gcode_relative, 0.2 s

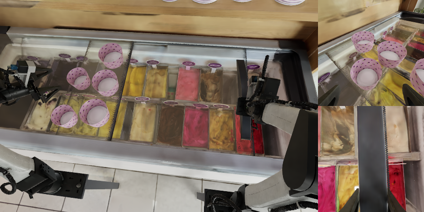R 366 -365 28, 47 -8 -88, -5 -100 6, 36. L 361 394 139, 63 -71 -32, -75 -66 0, 93. Camera 28 -88 730, 40 9 -91, 11 -99 -5

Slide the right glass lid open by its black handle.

T1 G91 G1 X0.2 Y27.1 Z0.7 A-0.1 B-0.2 C0.0 S28.6
T2 G91 G1 X0.0 Y0.0 Z0.0 A0.0 B0.0 C0.0 S94.0
